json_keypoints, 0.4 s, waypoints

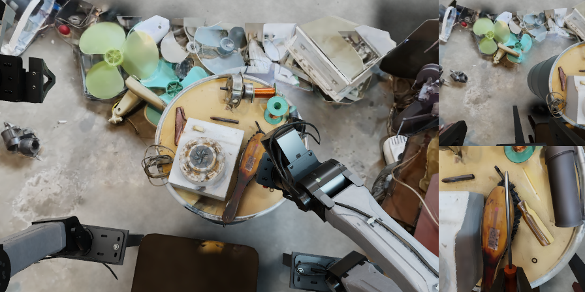R 211 -117 88, 28 21 -94, -9 -97 -24, 13. L 273 344 304, 45 -1 -89, 0 -100 2, 92. Camera 53 -21 822, 26 3 -97, 12 -99 0
{"right": {"points": [178.0, -141.8, 200.8, 212.9, -100.5, 92.3, 209.8, -132.6, 84.2]}, "left": {"points": [219.1, 345.8, 411.2, 273.2, 288.1, 305.0, 273.3, 400.1, 303.3]}}

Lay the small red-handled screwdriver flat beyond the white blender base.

{"right": {"points": [215.6, -122.8, 227.6, 240.0, -86.7, 115.4, 244.4, -105.8, 111.9]}}
